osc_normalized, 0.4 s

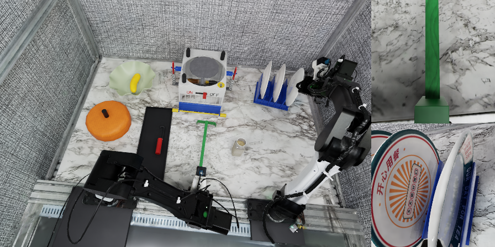R 490 -414 170, 69 25 -68, 2 -94 -33, 5. L 41 -14 58, 59 -5 -81, -8 -100 1, 20. Camera -161 22 871, 51 3 -86, 9 -100 1

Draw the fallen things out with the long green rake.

[0.003, 0.002, -0.102, 0.006, -0.004, -0.004, 1.00, 0.000, 0.000, 0.000, 0.000, 0.000, 0.000, 1.00]
